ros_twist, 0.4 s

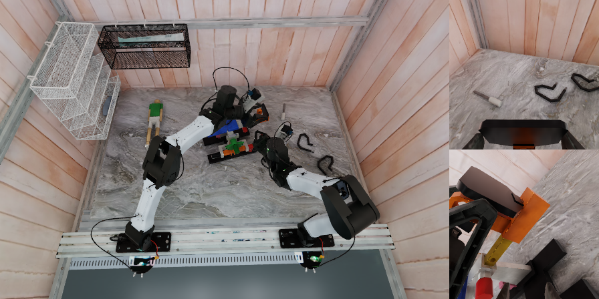R 378 -151 143, 92 22 -32, -11 -64 -76, 29. L 452 -161 196, 22 -93 -31, -97 -24 2, 64. Camera -148 -5 966, 49 0 -87, -2 -100 -1

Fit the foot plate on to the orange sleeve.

right_twist: {linear: {x: 0.000, y: 0.000, z: 0.000}, angular: {x: 0.00, y: 0.00, z: 0.00}}
right_gripper: {position: 0.029}
left_twist: {linear: {x: -0.003, y: 0.004, z: 0.018}, angular: {x: -0.02, y: -0.02, z: -0.02}}
left_gripper: {position: 0.028}
